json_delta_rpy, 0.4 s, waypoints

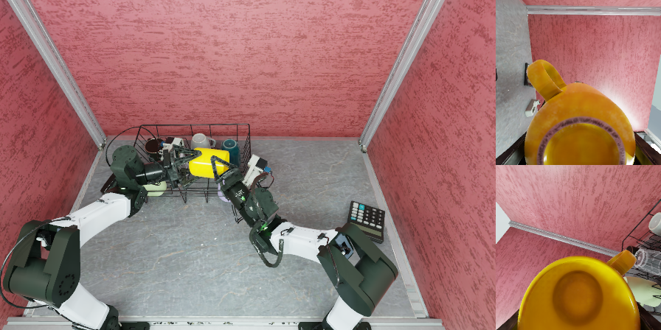R 371 20 287, 78 59 21, 31 -8 -95, 81. L 376 68 288, 22 -97 3, -1 3 100, 81. Camera -107 -58 879, 63 -1 -78, 0 -100 1

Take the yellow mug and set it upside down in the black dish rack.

{"right": {"position": {"x": -2.9, "y": 4.5, "z": -3.9}, "rotation": {"roll": -1.0, "pitch": 0.1, "yaw": 1.4}, "grip": 1.00}, "left": {"position": {"x": 4.2, "y": 0.5, "z": -0.5}, "rotation": {"roll": 0.2, "pitch": -1.0, "yaw": 1.4}, "grip": 0.40}}
